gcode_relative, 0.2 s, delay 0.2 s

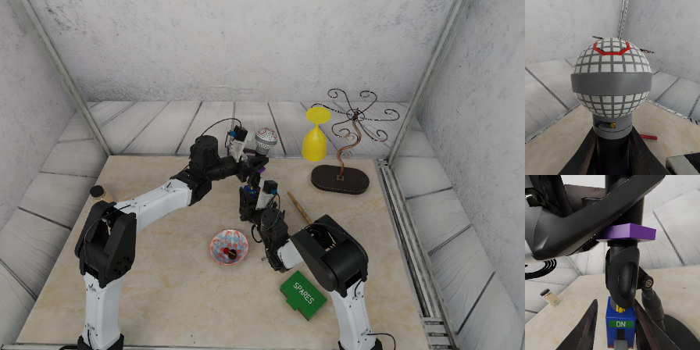R 449 -23 162, 91 41 5, 40 -83 -38, 45. L 496 -63 260, 49 -86 -16, -84 -51 17, 31. Camera -131 -80 895, 66 2 -75, 2 -100 -1

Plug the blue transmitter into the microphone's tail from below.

T1 G91 G1 X-5.9 Y-2.2 Z0.7 A0.1 B-0.4 C0.0 S45.9
T2 G91 G1 X0.0 Y0.0 Z0.0 A0.0 B0.0 C0.0 S16.7
